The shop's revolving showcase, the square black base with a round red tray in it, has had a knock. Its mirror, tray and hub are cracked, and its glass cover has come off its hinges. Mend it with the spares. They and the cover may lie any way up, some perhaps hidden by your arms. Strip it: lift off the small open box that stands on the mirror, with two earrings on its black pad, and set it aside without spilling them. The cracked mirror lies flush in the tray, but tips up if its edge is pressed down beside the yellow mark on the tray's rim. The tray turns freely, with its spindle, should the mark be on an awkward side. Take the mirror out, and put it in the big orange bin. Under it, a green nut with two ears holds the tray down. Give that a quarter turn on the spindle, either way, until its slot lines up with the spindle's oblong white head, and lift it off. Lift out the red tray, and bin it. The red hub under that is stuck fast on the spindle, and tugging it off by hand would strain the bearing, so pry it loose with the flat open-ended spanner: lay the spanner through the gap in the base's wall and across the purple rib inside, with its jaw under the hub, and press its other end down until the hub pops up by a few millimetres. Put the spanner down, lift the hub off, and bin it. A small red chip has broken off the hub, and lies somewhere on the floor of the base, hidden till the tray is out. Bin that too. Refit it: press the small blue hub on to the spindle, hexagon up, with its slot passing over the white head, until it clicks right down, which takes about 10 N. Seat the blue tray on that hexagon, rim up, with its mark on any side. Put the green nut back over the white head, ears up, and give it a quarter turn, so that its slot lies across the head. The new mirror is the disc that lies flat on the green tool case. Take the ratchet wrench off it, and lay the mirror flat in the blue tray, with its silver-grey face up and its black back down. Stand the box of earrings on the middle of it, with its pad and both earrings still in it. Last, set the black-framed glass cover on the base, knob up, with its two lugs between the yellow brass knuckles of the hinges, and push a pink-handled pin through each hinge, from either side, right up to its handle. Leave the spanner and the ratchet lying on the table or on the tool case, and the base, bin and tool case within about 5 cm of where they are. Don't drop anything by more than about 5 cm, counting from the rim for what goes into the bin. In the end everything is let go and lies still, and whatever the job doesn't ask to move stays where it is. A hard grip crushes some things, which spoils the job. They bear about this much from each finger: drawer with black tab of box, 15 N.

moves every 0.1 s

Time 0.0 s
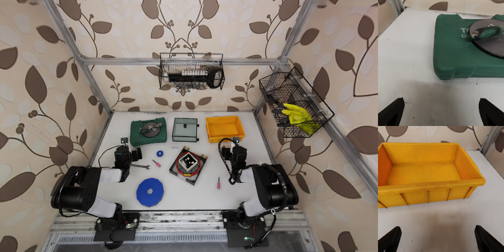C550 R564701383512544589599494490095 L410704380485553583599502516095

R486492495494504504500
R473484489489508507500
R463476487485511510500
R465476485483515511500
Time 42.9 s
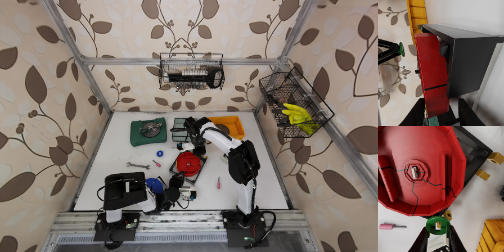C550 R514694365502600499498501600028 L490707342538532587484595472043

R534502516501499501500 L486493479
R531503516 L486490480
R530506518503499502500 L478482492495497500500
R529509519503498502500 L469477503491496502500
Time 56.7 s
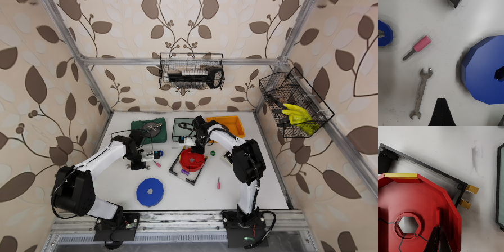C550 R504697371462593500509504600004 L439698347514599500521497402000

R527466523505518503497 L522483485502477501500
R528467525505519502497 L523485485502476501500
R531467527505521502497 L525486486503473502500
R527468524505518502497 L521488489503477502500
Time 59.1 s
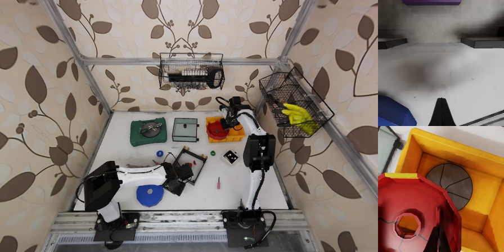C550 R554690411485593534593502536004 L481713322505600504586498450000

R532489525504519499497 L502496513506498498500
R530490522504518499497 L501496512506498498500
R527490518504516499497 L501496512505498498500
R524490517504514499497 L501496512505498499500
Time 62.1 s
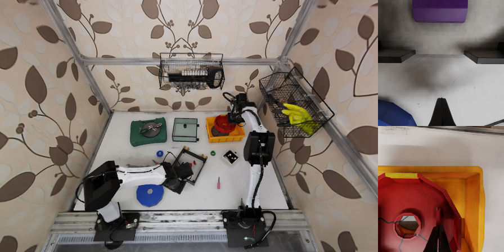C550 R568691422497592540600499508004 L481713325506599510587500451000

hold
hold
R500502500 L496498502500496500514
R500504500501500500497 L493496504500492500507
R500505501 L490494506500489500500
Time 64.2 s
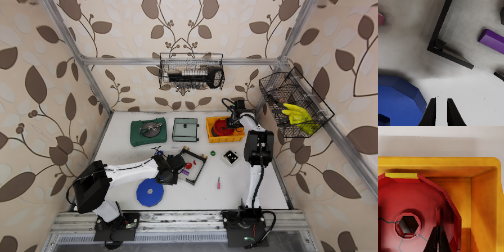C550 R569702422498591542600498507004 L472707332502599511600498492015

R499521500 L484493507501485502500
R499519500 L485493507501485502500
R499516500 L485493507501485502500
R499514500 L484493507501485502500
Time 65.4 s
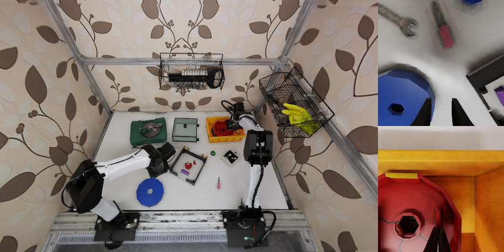C550 R569707422498591542600498507004 L458702342496599512588498547026

R499502499 L473495510500472503500
L473496510500472503500
L473497510500472503500
L473499509499473503500
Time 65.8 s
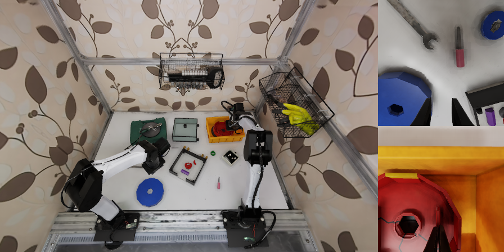C550 R569707422498591541600498507004 L452701346494599511572497569026

L473500509499473504500
L474502508498473504500
L474503508498473504500
L474506507497473504500
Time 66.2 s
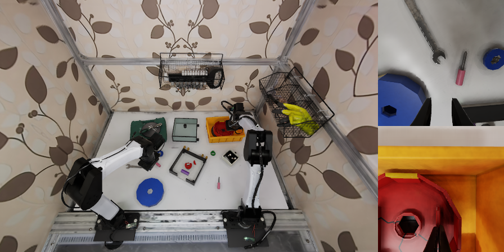C550 R569707422498591541600498507004 L446700351492599510551495586026

L473507506497473504500
L475508506496474504500
L478508504496477504500
L481508503496481504500
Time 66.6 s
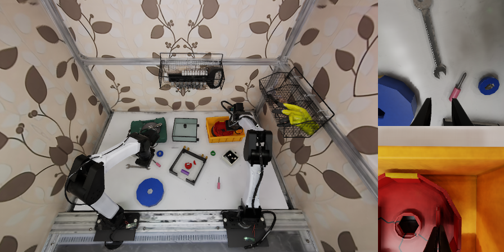C550 R569707422498591541600498507004 L440701355490599508529495596026

L486507498496487504500
L488506497496489504500
L488506497496490504500
L486507499496489504500
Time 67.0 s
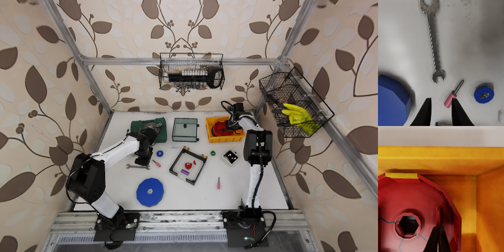C550 R569707422498591541600498507004 L438701356489599507518495598026

L485508499496488504500
L486508499496488504500
L488507497496491504500
L491505496496494504500
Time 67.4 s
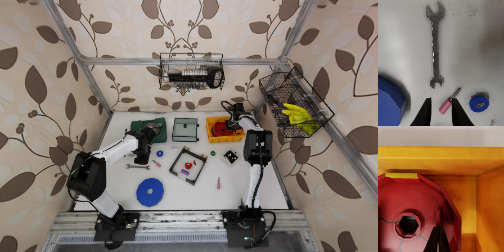C550 R569707422498591541600498507004 L435702358488599506509495599026

L493505495496497504500
L494505495495498504500
L494506494495498504500
L493506493495498504500
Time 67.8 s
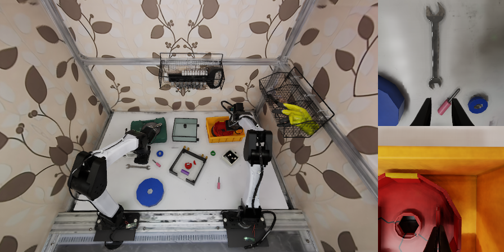C550 R569707422498591541600498507004 L435702358487599505507496600026

L494504493496499503500
L495502494497499502500
L497502496
L498502497
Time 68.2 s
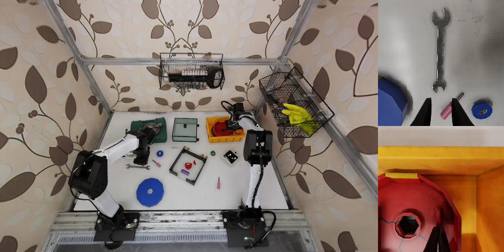C550 R569707422498591541600498507004 L434703357485599502506499600026

L499502499
hold
hold
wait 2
R500499500500500500519 L500515504502501499500
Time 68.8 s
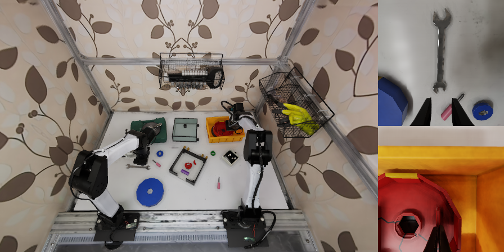C550 R569707422498591541600498507006 L433703356485599502506499600026

R500499500500500500519 L499529510504502499500
R500499500500500500514 L498536513506502498500
L498533511504503498500
L498525509504503499500
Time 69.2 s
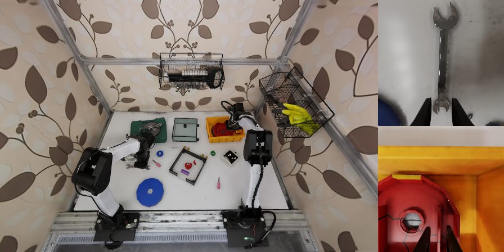C550 R569707422498591541600498507022 L431713356485599501505500600026

R501487494 L499519505502503499500
R501474488 L498518500500503500500
R501463490 L499512500
R501460493 L500507502
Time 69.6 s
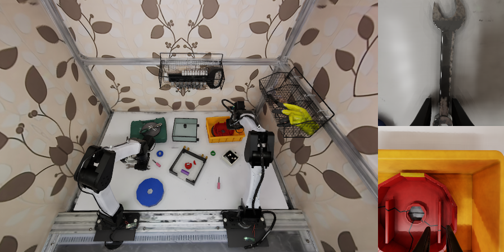C550 R568701420498591542600498507022 L430718355484599500506501600026

R501465498 L501503503
R501478499 L501503503
R501484496 L501503503
R501487496 L501503503
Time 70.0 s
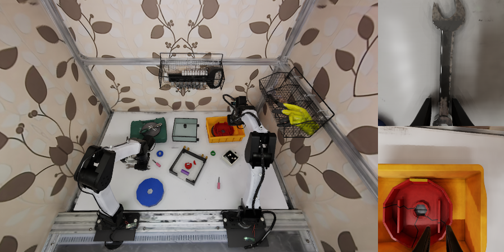C550 R569693421499590543600498507022 L430718355484599500506501600026

R501486497 L501503503
R501487500 L501503503
R501491499 L501503503
R501494498 L501503503
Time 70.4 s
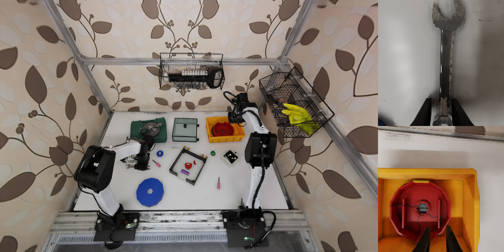C550 R569687421499590544600498507022 L430718355484599500506501600026

R501495499 L501503503
R501496499 L501503503
R501499500 L501503503
R501505499 L501503503
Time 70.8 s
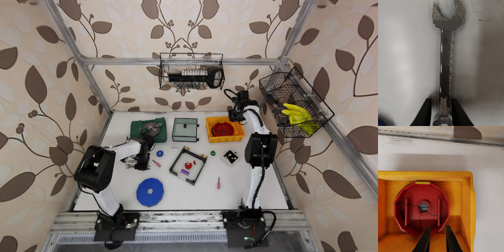C550 R569683421499590544600498507022 L430718355484599500507501600026

R501509499497500500500 L501503503
R501510499497500500500 L502503503
R501510500 L501503503
R501510500 L501503503
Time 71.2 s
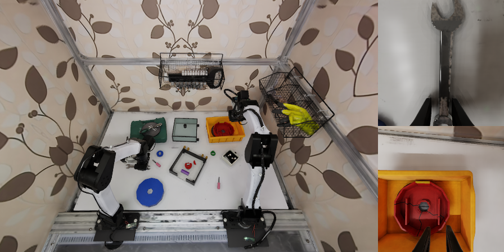C550 R569683421499590544600498507022 L430718355484599500508501600026

R501509500 L501503503
R501509500 L501503503
R501507501 L502503503
R501503501 L501503503
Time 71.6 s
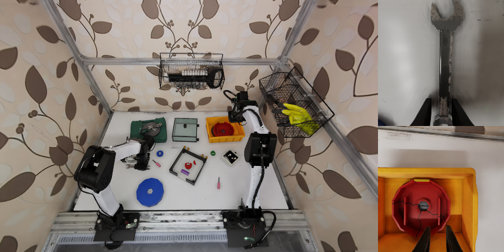C550 R569686421499591542600498507022 L430718355484599500508501600026

L501503503
R501498501 L502503503
R500498500 L502503503
L501503503
L502503503
